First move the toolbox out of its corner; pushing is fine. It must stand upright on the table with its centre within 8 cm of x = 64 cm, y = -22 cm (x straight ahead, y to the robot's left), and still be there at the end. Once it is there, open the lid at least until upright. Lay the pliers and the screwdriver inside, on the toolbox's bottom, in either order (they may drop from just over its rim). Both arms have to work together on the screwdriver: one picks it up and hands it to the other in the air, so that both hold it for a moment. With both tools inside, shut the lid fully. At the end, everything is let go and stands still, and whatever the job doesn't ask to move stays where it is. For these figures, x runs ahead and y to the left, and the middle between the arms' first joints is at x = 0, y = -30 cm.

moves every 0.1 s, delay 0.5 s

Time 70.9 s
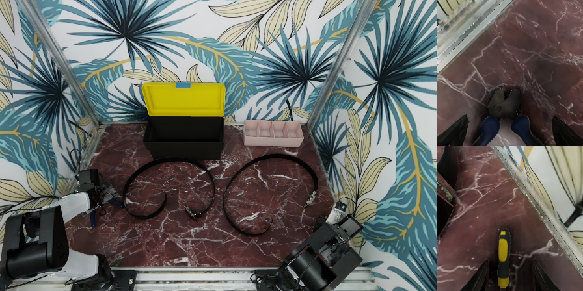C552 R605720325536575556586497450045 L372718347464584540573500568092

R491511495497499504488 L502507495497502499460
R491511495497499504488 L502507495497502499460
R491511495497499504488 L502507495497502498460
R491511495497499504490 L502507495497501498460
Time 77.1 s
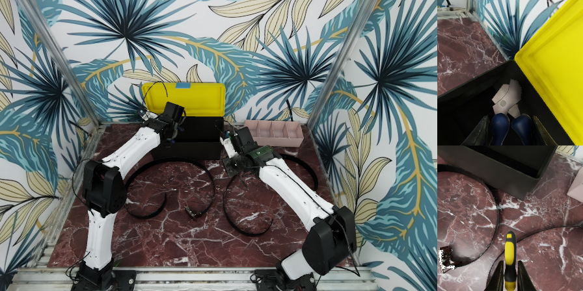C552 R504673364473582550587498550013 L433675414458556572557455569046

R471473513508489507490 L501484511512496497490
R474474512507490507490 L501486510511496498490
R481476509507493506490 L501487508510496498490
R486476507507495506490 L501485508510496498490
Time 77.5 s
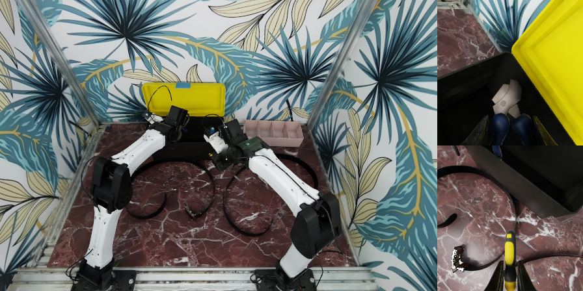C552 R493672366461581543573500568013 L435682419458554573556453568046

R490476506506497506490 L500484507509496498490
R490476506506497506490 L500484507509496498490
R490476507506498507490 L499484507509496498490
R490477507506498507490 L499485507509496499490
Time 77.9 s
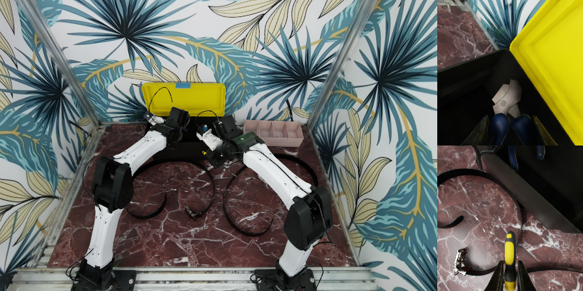C552 R487671368456580540567500574013 L435684420459554574556451567046

R492480506506498506490 L499484507509496498490
R494484505505499505490 L499483507509496498540
R496488504504499503490 L499483507509496498540
R498492502503500502490 L499483507509496498540
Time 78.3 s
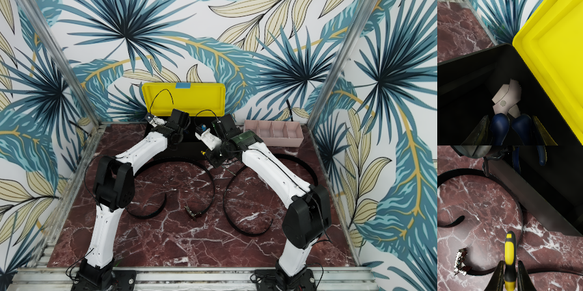C552 R486670368455580539566500575013 L435687420458554573556452567046

R500494501 L497489503506496500510
R501496500 L497490502505496500505
R501498499 L497492501504497500500
R502498499 L499494501503498500500
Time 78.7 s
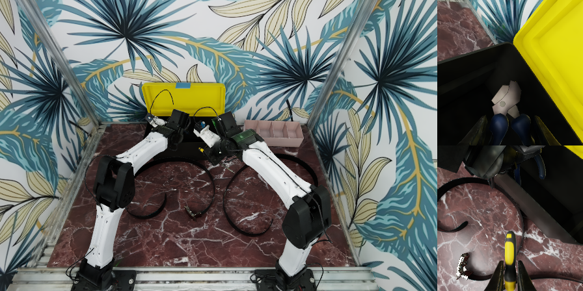C552 R484666370451577541564500577013 L436686421459552575556449566083

R502498498 L500495501
R502498498 L501496500
R501499499 L501497500
L501498500
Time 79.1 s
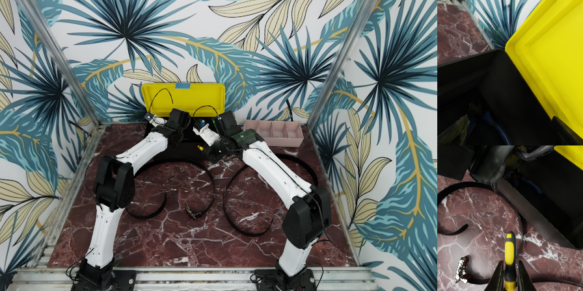C552 R484665370450576542564499577013 L435685422457550575554447566092

R501503500
R501504500
R501503499
R501503500
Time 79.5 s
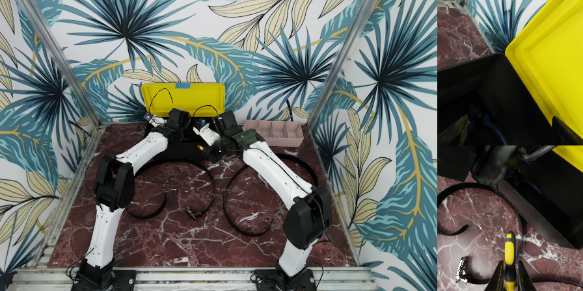C552 R484664370450575543564499577013 L435684422456548576553446565092

R501503500
R501503500
R501503500
R501503500
R501503500
R501503500
R501503500 L499487493498500501500
R500503500 L498476486495500502500
R501503500 L497461482497499501500
R500502500 L498447480
L500443472502499499500
L502444466504498499500
L502456458504497499488
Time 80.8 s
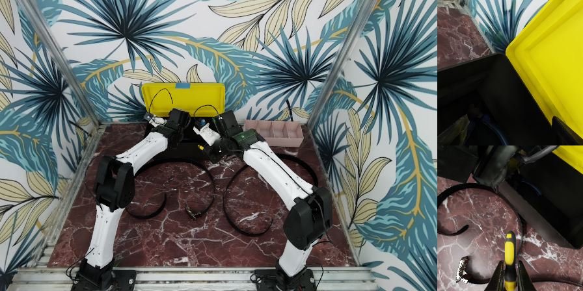C552 R484664370450575543564499577013 L435684422456549575553447566092

L501471453502497500488
L499484456500497501493
L499488456500497501491
L499487456500497501491
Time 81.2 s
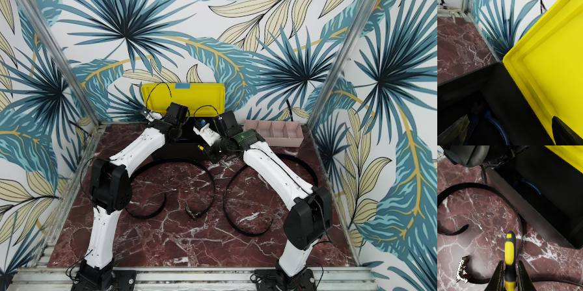C552 R484664370450575543564499577013 L435673417456550575553448567092

L499486457500497501495
L504483459501498499491
L508484460502499498491
L513487464502504494491
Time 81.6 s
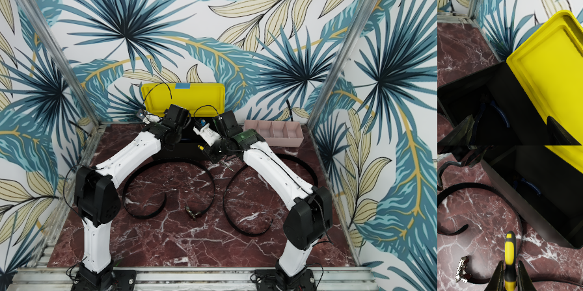C552 R484664370450575543564499577013 L437665404456549576553446566079

L517489469503508490500
L518489475504512486500
L521487479505515482500
L524488482505516480500
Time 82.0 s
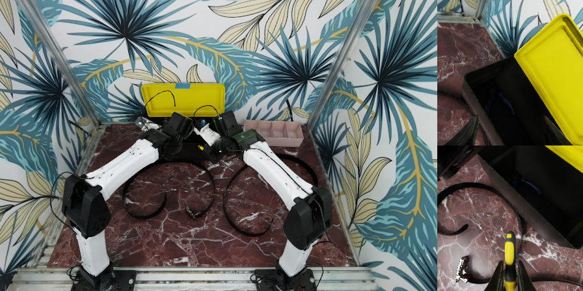C552 R484664370450575543564499576013 L440662392457549576552445565066

L527488484505518480500
L529489486505518481500
L530490486505519481500
L530489487506519481500
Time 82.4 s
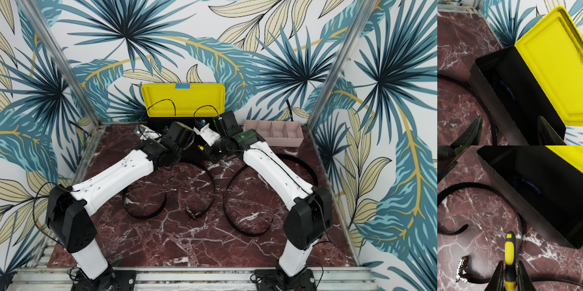C552 R484664370450575543564499576013 L444661382467551579553440560060

L530488487506519480500
L530486488506519480495
L531485489507520480495
L530485488507520480500
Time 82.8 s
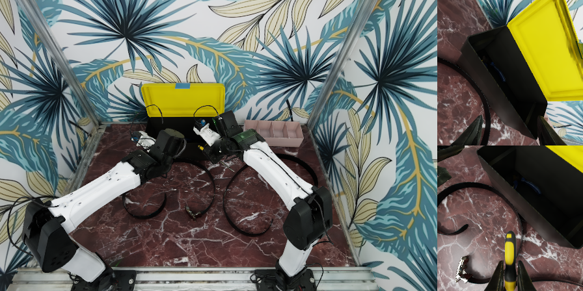C552 R484664370450575543564499577013 L449660376488552584549429551060

L530484488507519479500
L529482488507519479500
L527480489508519478500
L525480489507518478500
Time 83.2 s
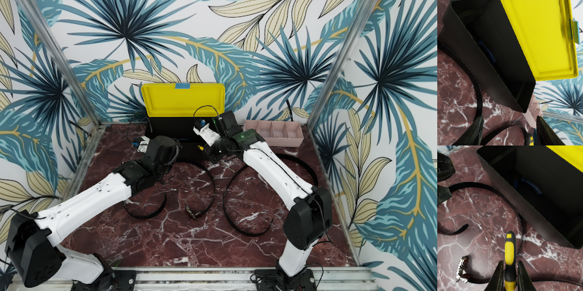C552 R484665370450575543564499577013 L455661372510550586543420541056

L524478489507516479500
L521477491507514482500
L516480493506511486495
L510485495505508489495
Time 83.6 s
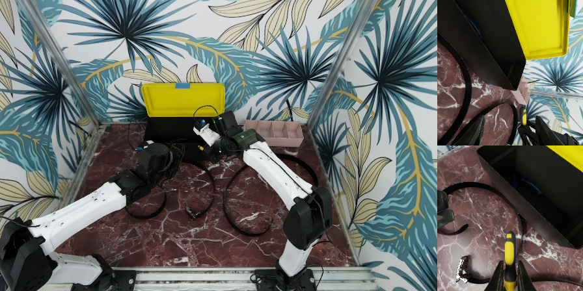C552 R484665370450575543564499577013 L463662368532544584536412532055

L507488495504506491500
L505491495503505492500
L504492496502504493500
L503490497503504493500
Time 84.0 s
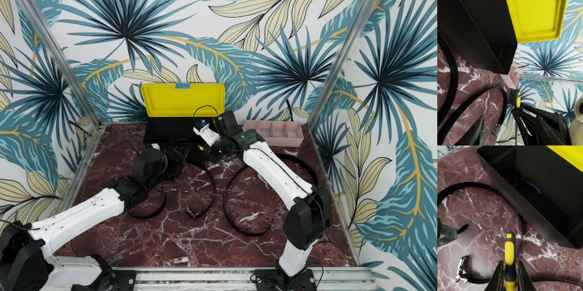C552 R484665370450575543564499577013 L468662365549536580526407526054

L503488498503503494500
L503486499503503495500
L503485499503502495500
L502485499503502495500
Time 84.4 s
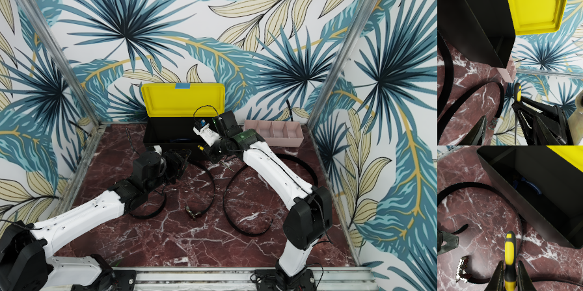C552 R484665370450575543564499577013 L470663364554533577523406525051

L502485500503502496500
L502487500503501496500
L502491500502501498500
L501494500
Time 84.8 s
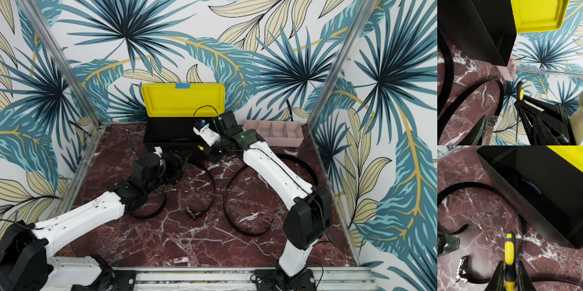C552 R484665370450575543564499577013 L470664363556533576522406525051

L501496500
L500497500
L500498501
L500497501
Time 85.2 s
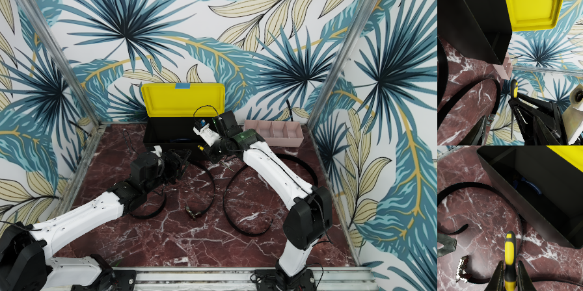C552 R484665370450575543564499577013 L470661363557529576519404523051

L500498501
L500498501
L500498501
L500498501
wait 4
L507502509501500500500
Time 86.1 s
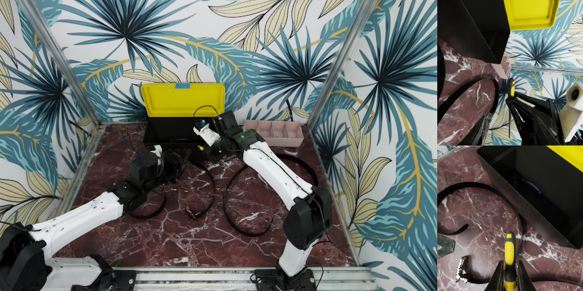C552 R484665370450575543564499577013 L471660363558528576518404522051

L514503518502500499500
L519507525
L519513524500500500500
L514511517
L511508514
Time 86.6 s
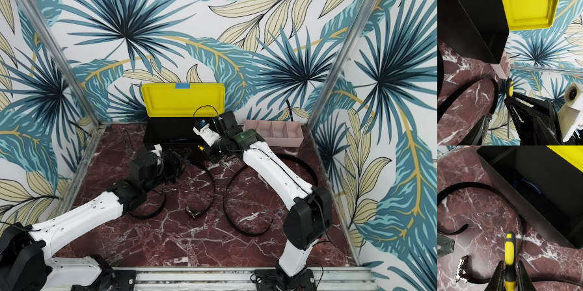C552 R484665370450575543564499577013 L471660363558528576518404521051

L510506512
L510508512499500501500
L508510509
L507510508
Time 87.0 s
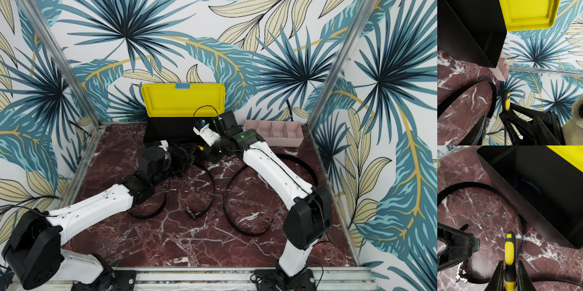C552 R484665370450575543564499577013 L475661370558527577517404521051

L507513507
L507515507
L508515508
L507513507
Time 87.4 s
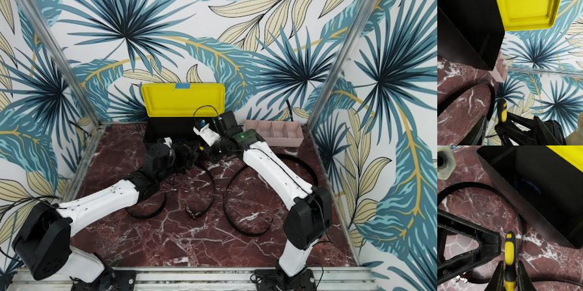C552 R484665370450575543564499577013 L478661373558526577517403520051

L506510505499500501460
L504509503499500501460
L504508502499500501468
R501502498 L504502502500500500487
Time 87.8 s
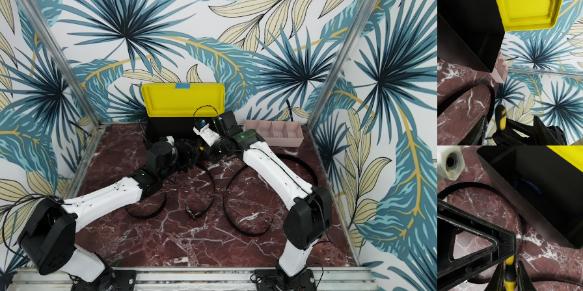C552 R484665370450575543564499577013 L479662375558527577517404521051

R501502498 L505502502500500500488
R501502498 L503502502500500500488
R500502497 L503502502500500499488
R499502497 L502502501
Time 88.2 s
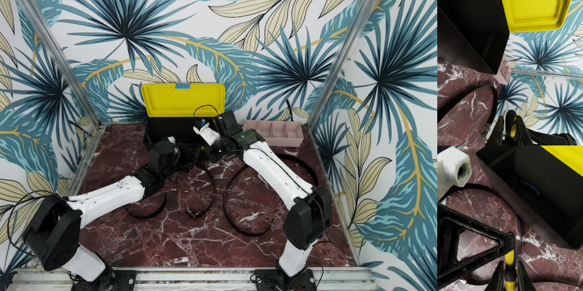C552 R484664371450575544565498576013 L480665376557529577519404522013

R499502497
R498502496
R498501496
R498501496
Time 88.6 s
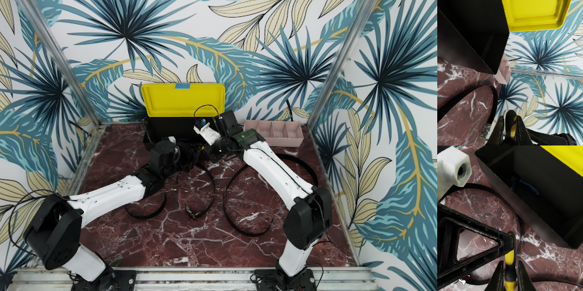C552 R484664371451575544565498576013 L480665377558529576518404522013

R497501496
R497501497
R497501497
R497501497
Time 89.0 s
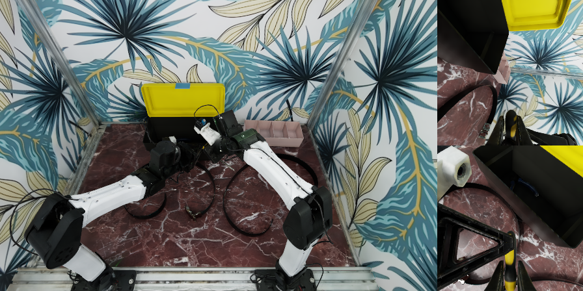C552 R485664371452575544565497576013 L481665377558529576518404522013

R497501497
R497501497
R497501497
R497500497
R497500497
R498500497
R498500497
R498500497499499501533
R498500497499499501533
R499499499500499500525
R505497507502503499500 L502499497
R505496508503503499500 L503498497
R505496508503503499500 L502499497
R514488498501502498500 L502499497
R522481489499501497500 L502498497
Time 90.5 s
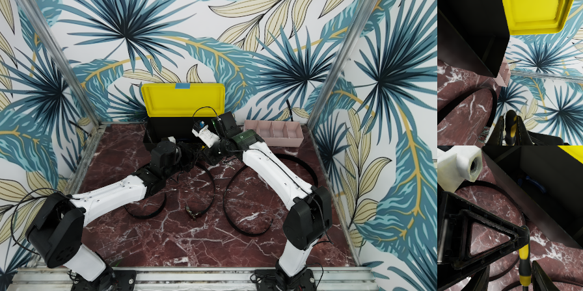C552 R483665368449576540563501578044 L480666378556529578517404523013

R527476483498501496500 L502499497
R532466480501500498500
R535460479503499500500 L496500502
R531463484505499500500 L495502502
R537473487505499500500 L489505507498493504490
R542484487505499499500 L483509512495488507490
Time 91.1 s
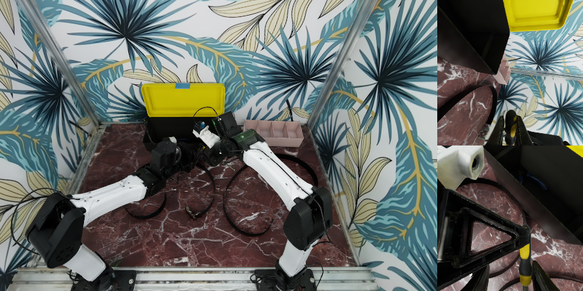C552 R485665367450578538563502578045 L481665377558528576517404522013

R543492486504499499500 L481511515494486508490
R545498483503499498500 L482508517494486508490
R544500482503498498500 L483509517493487507490
R546503481502498497500 L483513517492487507490
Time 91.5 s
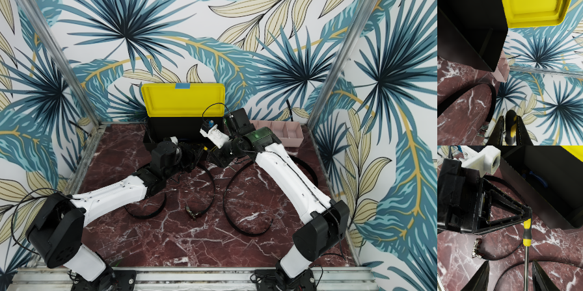C552 R491655359448577537561503580045 L482665377559528576517404522013

R533502486502498497500 L486516512493490506490
R533501489502501497500 L487516511493490506490
R538502491502504497500 L487515512493490506490
R548504490501507497500 L486512515493488506490
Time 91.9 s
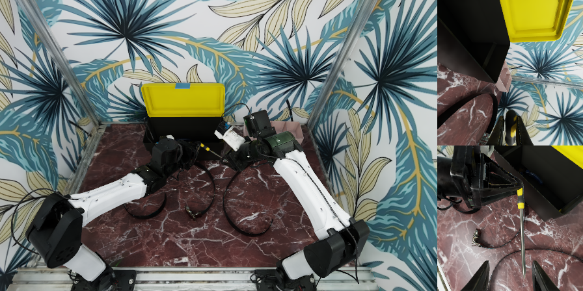C552 R503652354446575538560503580045 L478664380549531581519405525013

R539502493502506497500 L488511512494490504490
R522501495501502497500 L485512514493488505490
R509502497 L482514517492486507490
R506503499 L479514521491484508490
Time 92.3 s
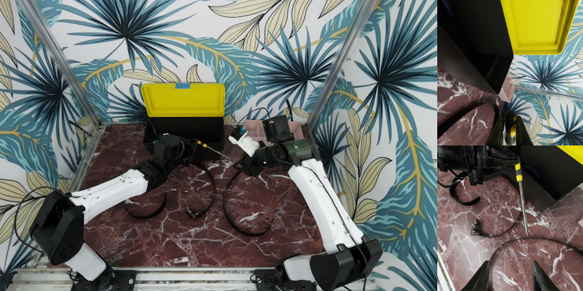C552 R513652350445574538560502580045 L475665383540536584521407530013

R507503500 L477514521491482509490
R507502501 L475516519490482509490
R506502501 L475517518489481510490
R505502501 L474518518489481510490
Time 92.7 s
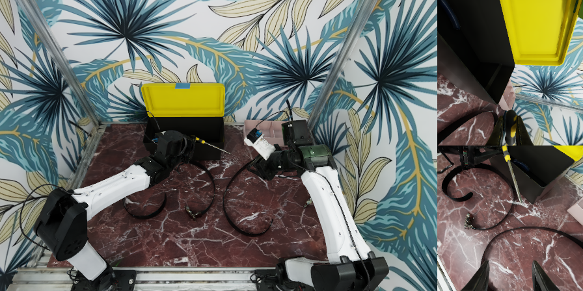C552 R523652348448574542564501577045 L472664387532539586520408534013

R505501502 L473519517489481510490
R504501502 L471520516489481510490
R504501502 L471520515488481511490
R502500501 L472519514488480511490
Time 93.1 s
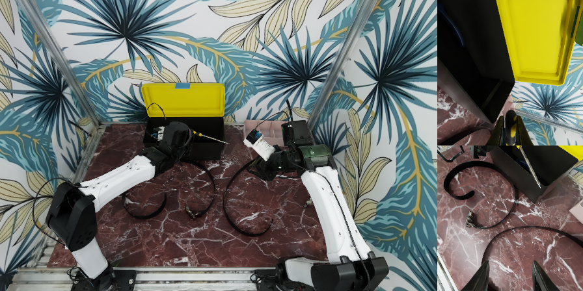C552 R523652348448575541563501578045 L468663394517544588519411541013

L472520512488480511490
L477521511490482510490
L480522511491483510490
L486523512494489507490
